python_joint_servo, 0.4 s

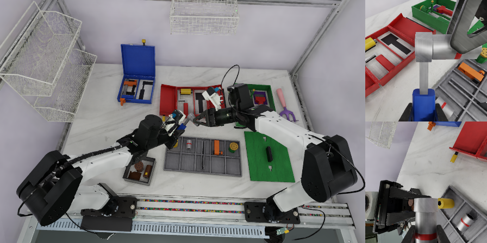R joints 27 92 60 -16 -47 22, 297 -13 173, 8 86 -50, 44 -48 -76, 22. L joints -37 76 30 16 9 5, 282 52 127, 58 -65 -50, -74 -67 0, 22. Camera -110 45 853, 51 0 -86, 3 -100 2
right.servo_j([0.471, 1.600, 1.054, -0.276, -0.820, 0.391])
right.gripper.move(0.022)
left.servo_j([-0.649, 1.323, 0.523, 0.275, 0.148, 0.086])
left.gripper.move(0.022)

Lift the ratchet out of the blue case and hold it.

right.servo_j([0.472, 1.628, 1.078, -0.226, -0.821, 0.389])
right.gripper.move(0.000)
left.servo_j([-0.648, 1.326, 0.522, 0.278, 0.161, 0.092])
left.gripper.move(0.000)
